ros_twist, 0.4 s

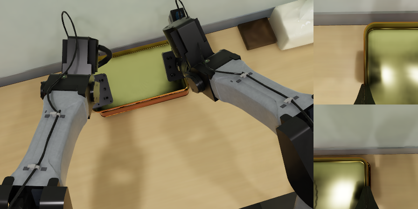R 467 -117 61, 58 0 -81, -1 -100 -1, 2. L 430 111 60, 34 1 -94, 0 -100 -1, 2. Camera 111 41 838, 31 -9 -95, -28 -96 0

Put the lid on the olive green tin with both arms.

right_twist: {linear: {x: 0.000, y: 0.002, z: 0.000}, angular: {x: 0.00, y: 0.00, z: 0.00}}
right_gripper: {position: 0.000}
left_twist: {linear: {x: 0.000, y: 0.001, z: 0.000}, angular: {x: 0.00, y: 0.00, z: 0.00}}
left_gripper: {position: 0.000}
